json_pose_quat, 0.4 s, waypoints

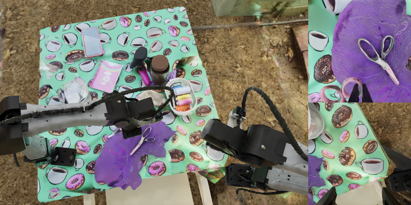R 100 -228 139, 23 3 -97, -28 -95 -10, 67. L 130 72 62, 0 -10 -100, -94 -34 3, 7. Camera -17 -24 810, 33 4 -94, 10 -99 -1
{"right": {"position": [0.100, -0.228, 0.139], "rotation": [0.032, -0.982, 0.148, -0.110], "gripper": 0.067}, "left": {"position": [0.130, 0.072, 0.062], "rotation": [0.039, 0.818, -0.572, 0.029], "gripper": 0.007}}

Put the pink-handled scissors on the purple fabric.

{"right": {"position": [0.101, -0.227, 0.139], "rotation": [0.029, -0.982, 0.149, -0.113]}, "left": {"position": [0.102, 0.085, 0.051], "rotation": [0.035, 0.891, -0.447, 0.066], "gripper": 0.000}}
